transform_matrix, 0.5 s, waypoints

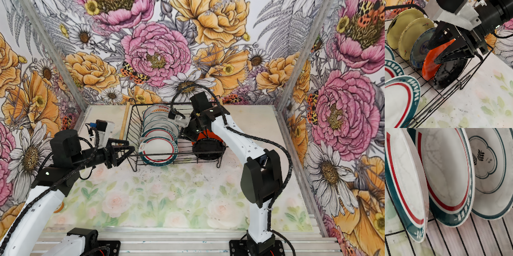R 405 -24 195, 27 57 -78, 95 -31 10, 35. L 270 153 295, 53 -80 -27, -70 -59 39, 50. Camera -128 -66 882, 63 0 -77, 0 -100 0
right matrix: 0.182 0.946 0.267 0.405 0.763 -0.307 0.568 -0.024 0.620 0.100 -0.778 0.195; gripper: 0.035
left matrix: 0.475 -0.704 0.528 0.270 0.014 -0.594 -0.804 0.153 0.880 0.390 -0.272 0.295; gripper: 0.050

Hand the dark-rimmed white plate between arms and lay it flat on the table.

right matrix: 0.145 0.956 0.255 0.403 0.722 -0.278 0.633 0.027 0.676 0.092 -0.731 0.152; gripper: 0.036
left matrix: 0.335 -0.809 0.483 0.264 -0.035 -0.523 -0.851 0.149 0.942 0.269 -0.203 0.305
